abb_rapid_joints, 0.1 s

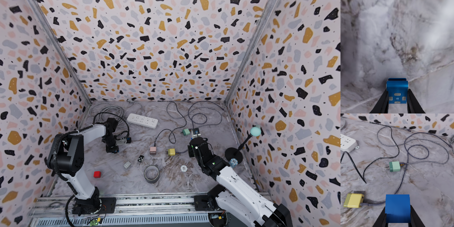R joints 32 48 32 -22 22 13, 266 -217 170, 82 3 -57, 12 -99 12, 29. L joints -7 104 63 -50 0 66, 301 268 22, -1 0 -100, -96 -28 1, 27. Camera -135 -52 887, 65 -4 -76, -3 -100 3
T_ROB_R: MoveAbsJ [32.2,47.8,32.2,-22.2,22.4,13.1], vmax, fine, tool0;
T_ROB_R: g_MoveTo 28.6;
T_ROB_L: MoveAbsJ [-7.2,104.0,62.8,-49.8,-0.2,66.4], vmax, fine, tool0;
T_ROB_L: g_MoveTo 26.9;

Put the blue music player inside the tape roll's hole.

T_ROB_R: g_MoveTo 23.9;
T_ROB_L: MoveAbsJ [-7.7,101.7,65.5,-54.8,-0.2,65.9], vmax, fine, tool0;
T_ROB_L: g_MoveTo 22.7;
